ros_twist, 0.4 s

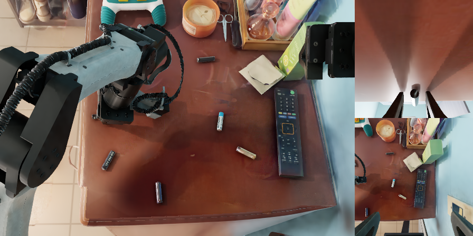R 280 -278 317, 47 -2 -88, 0 -100 2, 94. L 324 83 14, -2 33 -95, -100 -3 1, 30. Camera 10 -6 732, 39 -8 -92, -4 -100 7

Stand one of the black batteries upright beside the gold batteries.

right_twist: {linear: {x: 0.000, y: 0.000, z: 0.000}, angular: {x: 0.00, y: 0.00, z: 0.00}}
right_gripper: {position: 0.094}
left_twist: {linear: {x: 0.002, y: -0.002, z: 0.012}, angular: {x: 0.05, y: -0.02, z: -0.03}}
left_gripper: {position: 0.026}
